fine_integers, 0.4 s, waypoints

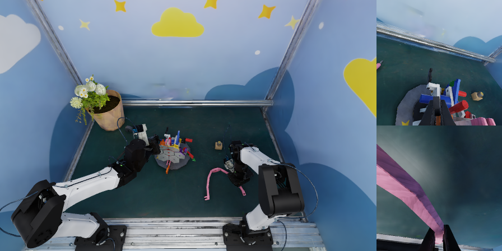R 205 -305 43, -17 -14 -98, 44 -90 5, 8. L 363 93 211, 91 -28 -29, -14 -89 43, 7. Camera -122 -54 889, 63 0 -77, 0 -100 0
20483,-30509,4260,29502,6814,-3037,838,36252,9338,21088,22133,1797,15303,725

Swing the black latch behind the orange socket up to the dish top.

20480,-30508,4261,29495,6825,-3046,0,36239,9199,21182,22151,1631,15379,0
